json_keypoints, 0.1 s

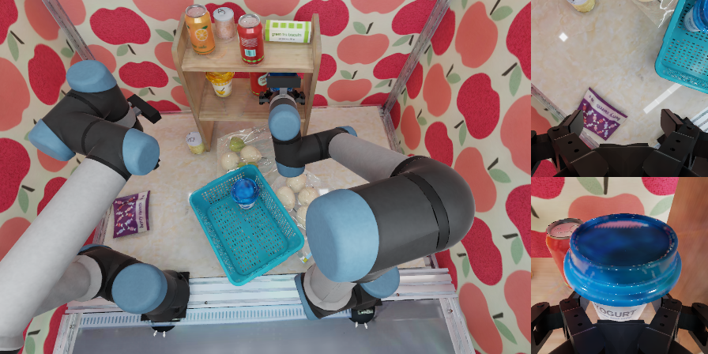R 559 -101 295, 86 -6 -51, -8 -100 0, 68. L 334 305 300, -2 2 -100, -67 -74 -1, 85. Camera -104 -21 967, 47 -1 -88, -6 -100 -1
{"right": {"points": [456.0, -93.2, 356.3, 562.1, -56.7, 294.9, 555.5, -144.9, 294.7]}, "left": {"points": [336.2, 302.1, 419.7, 298.8, 266.0, 299.5, 369.5, 343.6, 300.1]}}

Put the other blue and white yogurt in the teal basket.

{"right": {"points": [452.0, -93.1, 358.4, 558.1, -56.8, 297.0, 551.4, -144.7, 296.9]}}
